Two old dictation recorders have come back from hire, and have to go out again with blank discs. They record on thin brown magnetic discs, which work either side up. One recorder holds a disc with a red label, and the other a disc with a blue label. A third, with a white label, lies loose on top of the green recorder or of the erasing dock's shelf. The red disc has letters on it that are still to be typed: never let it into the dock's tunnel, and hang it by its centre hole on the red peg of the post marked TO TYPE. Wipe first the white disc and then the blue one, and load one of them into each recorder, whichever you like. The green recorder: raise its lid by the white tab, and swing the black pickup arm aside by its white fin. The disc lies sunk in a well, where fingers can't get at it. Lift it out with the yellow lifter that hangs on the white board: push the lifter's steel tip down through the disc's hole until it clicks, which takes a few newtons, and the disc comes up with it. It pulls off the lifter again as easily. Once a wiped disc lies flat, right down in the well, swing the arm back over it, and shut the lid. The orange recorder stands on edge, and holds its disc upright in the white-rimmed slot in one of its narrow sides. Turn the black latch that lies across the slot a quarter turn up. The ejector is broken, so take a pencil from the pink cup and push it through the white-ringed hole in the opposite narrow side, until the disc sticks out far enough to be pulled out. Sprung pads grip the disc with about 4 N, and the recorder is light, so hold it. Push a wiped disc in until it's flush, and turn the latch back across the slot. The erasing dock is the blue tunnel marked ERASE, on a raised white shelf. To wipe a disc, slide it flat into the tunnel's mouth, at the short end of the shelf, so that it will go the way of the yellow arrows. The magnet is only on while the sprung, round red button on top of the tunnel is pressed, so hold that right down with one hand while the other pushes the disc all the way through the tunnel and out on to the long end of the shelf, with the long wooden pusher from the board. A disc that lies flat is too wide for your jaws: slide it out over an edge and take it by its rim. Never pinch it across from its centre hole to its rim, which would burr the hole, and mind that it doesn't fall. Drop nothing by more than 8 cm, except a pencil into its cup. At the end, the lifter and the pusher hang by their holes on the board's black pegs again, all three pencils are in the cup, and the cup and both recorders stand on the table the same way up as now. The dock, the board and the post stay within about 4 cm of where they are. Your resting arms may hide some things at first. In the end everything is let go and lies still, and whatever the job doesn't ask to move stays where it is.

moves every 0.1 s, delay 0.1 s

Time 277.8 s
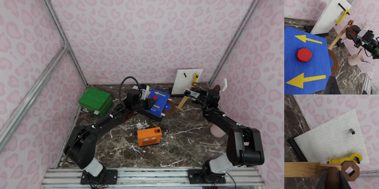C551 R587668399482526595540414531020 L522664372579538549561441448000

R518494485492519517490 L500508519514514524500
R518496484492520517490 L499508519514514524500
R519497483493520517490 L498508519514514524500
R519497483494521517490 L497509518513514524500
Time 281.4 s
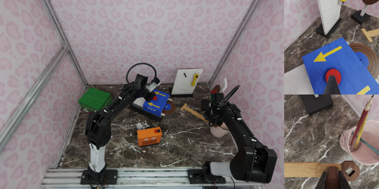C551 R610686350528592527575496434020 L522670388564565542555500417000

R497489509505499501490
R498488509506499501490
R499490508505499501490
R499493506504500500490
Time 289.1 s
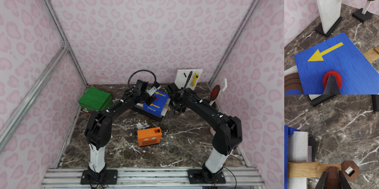C551 R556682371520591537590498457020 L523678388565562544555501417000

R486503506499503499500 L499504499
R489503505499503499500 L499504499
R490503504499503499500 L499504499
R489502505499503499500 L499504499
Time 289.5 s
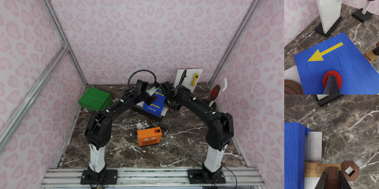C551 R551683374520591537590498457020 L523678388565562544555501417000

R494502502499503498500 L499504499
R499503500499503498500 L499504499
R510503496499504498500 L499504499
R517502494499504498500 L499504499
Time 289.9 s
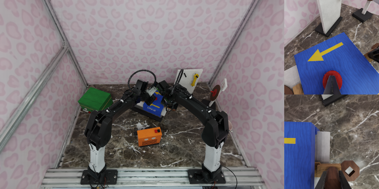C551 R547683376520591537590498457020 L523678388565562544555501417000

R521503491499504498500 L499504499
R524503489499503498500 L499504499
R527501488499503498500 L499504499
R529501487499503498500 L499504499
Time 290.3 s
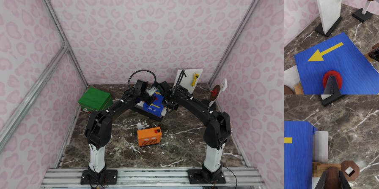C551 R549683374519591538590499456020 L523678388565562544555501417000

R531501486499503498500 L499504499
R533501484498502498500 L499504499
R536500483498502498500 L499504499
R536500482 L499504499
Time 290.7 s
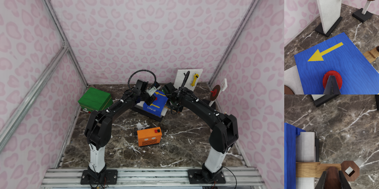C551 R557683371521590537589498455020 L523678388565562544555501417000

R534501482 L499504499
R529501484 L499504499
R525502486 L499504499
R518503489 L499504499
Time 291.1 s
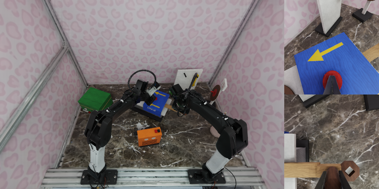C551 R565682367522590537589497454020 L523678388565562544555501417000

R515503490 L499504499
R514503490 L499504499
R516503489 L499504499
R517503488 L499504499
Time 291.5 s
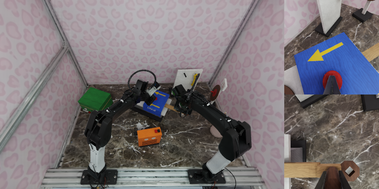C551 R567682367522590537589497454020 L523678388565562544555501417000

R517502488 L499504499
R516502488 L499504499
R513503489 L499504499
R511503491 L499504499
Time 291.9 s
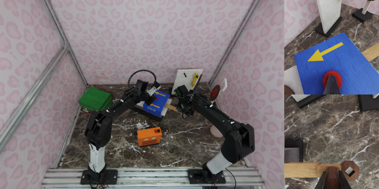C551 R570682365522590537589497454020 L523678388565562544555501417000

R508503492 L499504499
R508503492 L499504499
R508503492 L499504499
R508503492 L499504499
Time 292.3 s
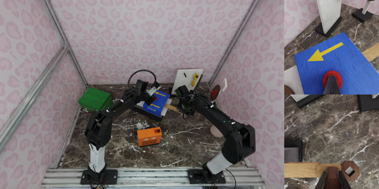C551 R570682365522590537589497455020 L523678388565562544555501417000

R507503493 L499504499
R504503495 L499504499
R502502496 L499504499
R501502497 L499504499
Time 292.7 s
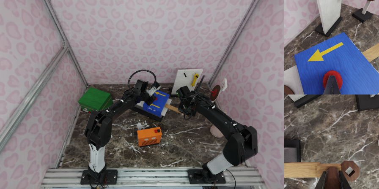C551 R572682364522590537589497454020 L523678388565562544555501417000

R501502498 L499504499
R501502498 L499504499
R501501499 L499504499
R501501499 L499504499
L499504499
L499504499
L499504499
L499504499
L499504499
L499504499
L499504499
R511501494500500499490 L497489500498499500500
R521501489 L494474500497499499500
R526501486500499500490 L493466501497498499500
R531500484 L484462505496493493514
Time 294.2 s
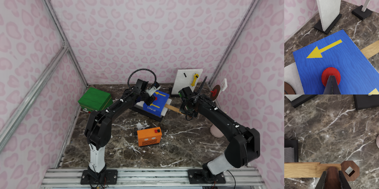C551 R577683361522591536588498452020 L521677386562568540556498417000

R532500484501498501490 L477460510496488488511
R534500484502497502490 L469460514496483483518
R535499484503496502490 L466454517498480479510
R530493496506490498490 L466455516499479478516
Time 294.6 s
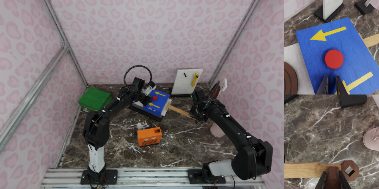C551 R591684352523592532587496450020 L512678383559572535566482427020

R522485511511483496490 L469457516499479478511
R512478527516477494490 L474458513500479477516
R507476536519474493490 L477453512503480477511
R502475542520473491490 L477454509503480478517
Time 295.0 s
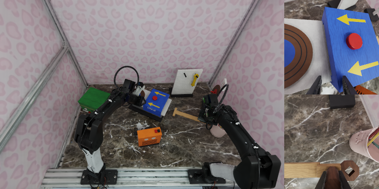C551 R600683351523590538593492464020 L500681380559573535577463448041

R499474544521473491490 L478454509504480478512
R497473546522473490490 L480455508504481478518
R496471546523473490490 L482450509506481477512
R494470547523473489490 L486447515509481476520
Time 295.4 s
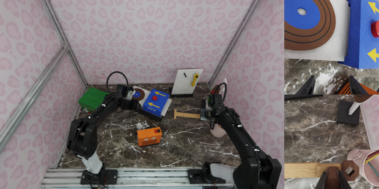C551 R602682357520584550598485486020 L490687373556576533583449476063

R492468547524473489490 L489448519510481476514
R490467547525474489490 L496455528511481476521
R489466546525474489490 L501460535512481476515
R488465545525474488490 L505462543513480476508
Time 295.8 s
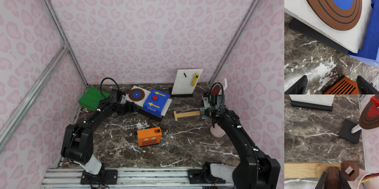C551 R601680365515576563597475507020 L484692368557575534579439502091

R487464545526474488490 L506462550514479475500
R486465544526475487490 L506460557516479474500
R485466543526475487490 L505462560516480473500
R484466542526475486490 L504457564517481473500
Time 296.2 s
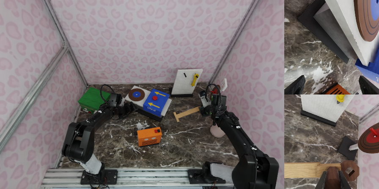C551 R600677372509566574589462524020 L484698372558571539567431526091

R487468535522481491490 L505449558520487478500
R489469527519487495490 L506441550523493483500
R491471521516492498490 L507438542525497487500
R492474518514495500490 L507439538526499489500
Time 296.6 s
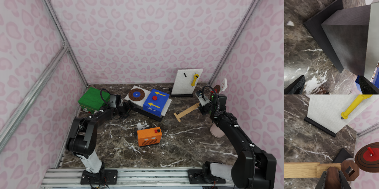C551 R598675377503560580582452532020 L484700377560567544556426537091

R489474522517490496490 L505442547524495486500
R490475521516490497490 L505442547524496486500
R491477519514492498490 L504443547525496488500
R493478515512495499490 L504442547528497491500
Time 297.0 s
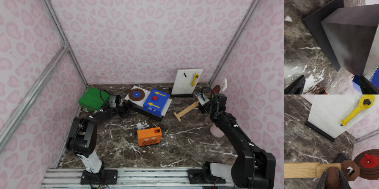C551 R597674379500555583578448534020 L484700377563565541551424541091

R495479513511497500490 L504442548529497493500
R496480512510498501490 L503442548529496494500
R496481511510498501490 L503442548530496494500
R496483510509498501490 L503442548530496494500
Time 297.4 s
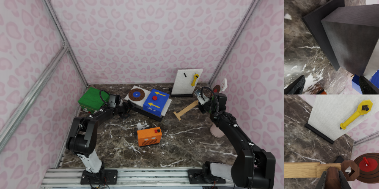C551 R596672381499553585578447534020 L484700377564565541550424542091

R497486508507499501490 L503442548530496494500
R498490506505499501490 L503442548530496494500
R499495504 L503442548530497494500
R500498502 L503442548530497494500
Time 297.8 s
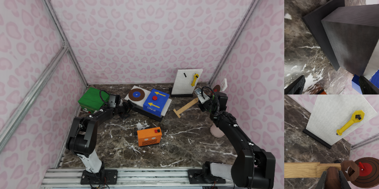C551 R596669382497548588577445532020 L484700377564565541550424542091

L503442548530497494500
L502442549530496494500
R500500500 L500500500500500500500
hold
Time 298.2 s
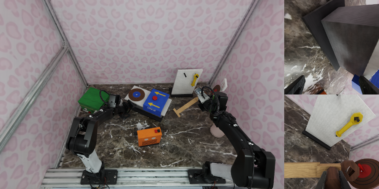C551 R596668383497547588577445532020 L484700377564565541550425542091

L500498502
L501487514508500498500
L503477523514500497500
L504474526516500497500
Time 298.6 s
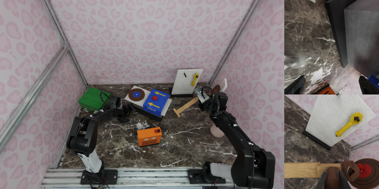C551 R596669383497547588578445531020 L483707370562572532552432552091

L504474527516500497500
L504474527516500497500
L504474526516500497500
L504476524514500497500
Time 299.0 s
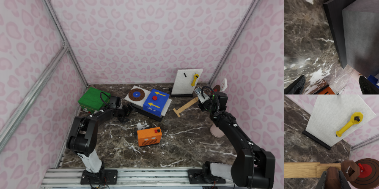C551 R596669383497547588578446532020 L483705372562570534552430549091

L503479520512500498500
R500498500 L502484514509500498500
R500498501 L501490508506500499500
R500497501 L501494504504500499500
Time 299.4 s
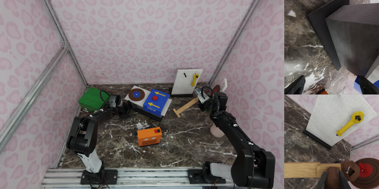C551 R596669383497548588578446532020 L484701377563566540550425543091

R501497501 L500496501
R501498501 L500497500
L500497500
L500498500
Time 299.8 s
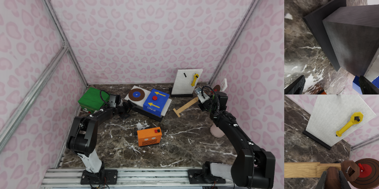C551 R596669383497547588578446532020 L484701377564566541550425543091

L500498500
L496499493
L489502479500500500500
L487505472
L490510476497501501500
L497512486496502501500
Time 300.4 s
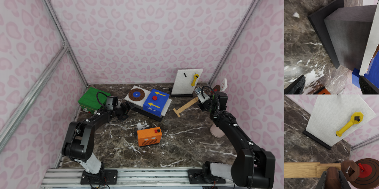C551 R596669383497547588578446532020 L481699373563563544549423540091

L500513492496502501500
L500513493495501501500
L500514493495501501500
L500514492495501501500
L500514492495501501500
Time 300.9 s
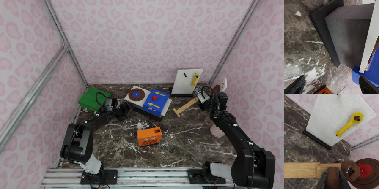C551 R596669383497547588578446532020 L481699372564563544549422540091

L500512494495501501500
L500509496496501501500
L500507497497500501500
L500503499
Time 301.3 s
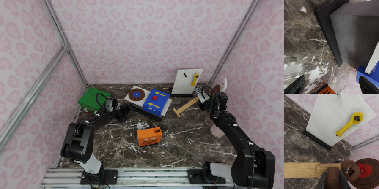C551 R596669383497547588578446532020 L481701370564565541550424542091

hold
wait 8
R496498507504495495490 L495495506503498498500
R492495513508489490490 L491489510506497495500
R488493518511485486490 L488484514509495493500
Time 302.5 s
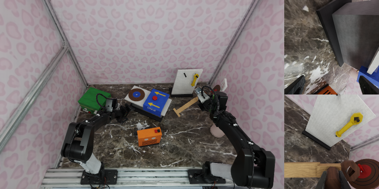C551 R596668384497546589576444532020 L480701370563565542550424542091

R484492519513482484490 L486481516511495491500
R482491518515480483490 L488477515512495490500
R481492517516480482490 L490473516514496489500
R480493515516480482490 L492470518515496489500
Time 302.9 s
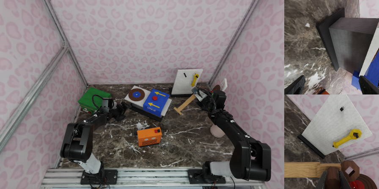C551 R592666391488535593560428534020 L474699376564557552541418540091

R479496513516480481490 L493469520515496489500
R479498510516481481490 L501472522513498491500
R479498508516481481490 L509478522510499493500
R478498507516482481490 L514486522507501495500
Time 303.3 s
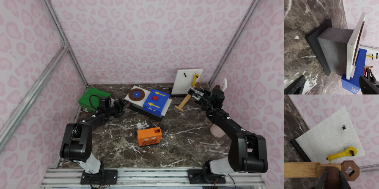C551 R589664396479524595544416531020 L473694381565548559534412533091

R478498506517482480490 L517488525506501496500
R477499504518483480490 L518486526506501497500
R476500503518483480490 L517486526506500498500
R476501503518483481490 L516487526505499498500
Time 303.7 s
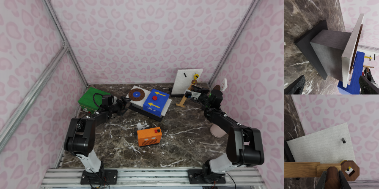C551 R584662400468512594521404520020 L478694387567545559532411532091

R475502503518483481490 L516489526504499499500
R479502507514487485490 L513490522504499499500
R483500509510490489490 L509491517504499499500
R486496511508493493490 L506492512503499499500
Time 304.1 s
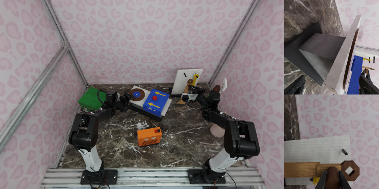C551 R580664403459507591507401511020 L482694393567544560532410531091

R489494510506495495490 L505491511503499499500
R490497508504496496490 L505490511504499499500
R491501507502496497490 L506491510504500499500
R492503507502496497490 L506492509503500499500
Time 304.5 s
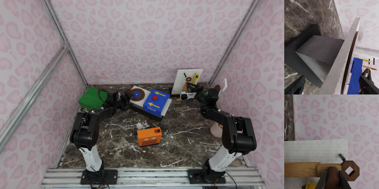C551 R578663407456503590502400505020 L483694395566544560532410531091

R492504508501497498490 L506492509503500499500
R492503506501497498490 L505490508504500499500
R493502503501497498490 L504491507504500499500
R493501500501497498490 L503492506503500499500
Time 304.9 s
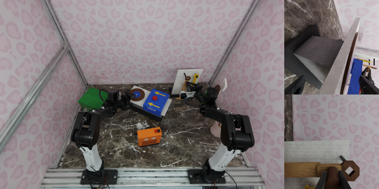C551 R578663409456503590502400504020 L483694395566544560532410531091

R494502499 L503491506503500499500
R494502499 L503491506504500499500
R494503499 L503491506503500499500
R495503499 L503493505503500499500
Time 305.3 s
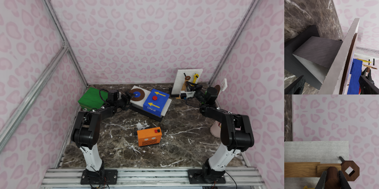C551 R577663409455503589501400503020 L484693396567544561532410530091

R496502500 L502494503
R498501500 L501497502
hold
hold
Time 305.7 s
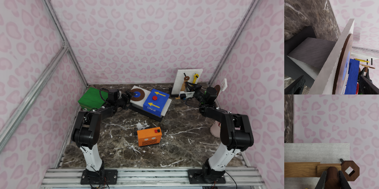C551 R576664409453503588500400503020 L484692397567542561531409528091

hold
hold
R500500502 L499507500499495501500
R501499504500502501490 L499513501498490503500
R501499505 L498518500497490503500
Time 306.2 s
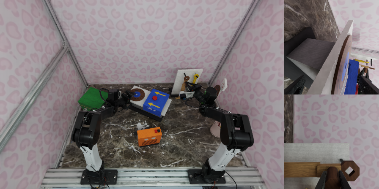C551 R576663410453503588500400503020 L485691398564542564531409528091

R501500506 L497525498496491503500
R502500506501502501490 L494527498497494502500
R503500506501503501490 L494527497497496501500
R503500505500503501490 L496520496498498501500
